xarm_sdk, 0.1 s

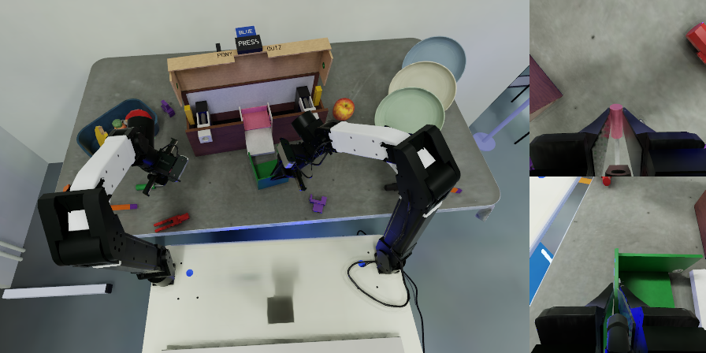R 249 -7 64, -16 69 -70, 97 24 1, 4. L 273 289 64, 18 -15 -97, -85 46 -23, 13. Camera -150 31 819, 47 -1 -88, -5 -100 -1
right.set_servo_cartesian([249.0, -7.4, 63.6, 179.2, -45.2, 104.4])
right.set_gripper_position(37)
left.set_servo_cartesian([273.5, 288.8, 63.8, -166.4, -2.7, -119.1])
left.set_gripper_position(127)

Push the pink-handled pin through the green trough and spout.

right.set_servo_cartesian([248.9, -7.6, 63.8, 179.4, -45.2, 104.2])
right.set_gripper_position(0)
left.set_servo_cartesian([276.7, 280.1, 70.4, -163.3, -5.9, -107.8])
left.set_gripper_position(0)
